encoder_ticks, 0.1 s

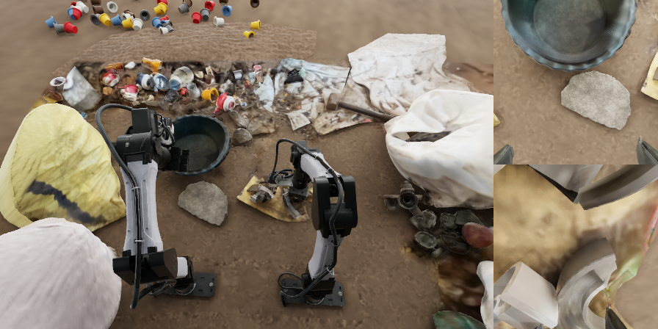R joints 7 110 77 -58 0 -71, 340 -166 37, -2 0 -100, 98 -19 -2, 43. L joints 12 78 99 -84 6 10, 280 253 306, 47 0 -88, 1 -100 1, 92. Camera -164 -3 964, 56 3 -82, 7 -100 0
2131,3304,2924,1386,2053,1237,43,2185,2939,3179,1092,2118,2166,92

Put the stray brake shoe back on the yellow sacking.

2131,3300,2939,1368,2053,1237,44,2185,2939,3179,1092,2118,2166,92
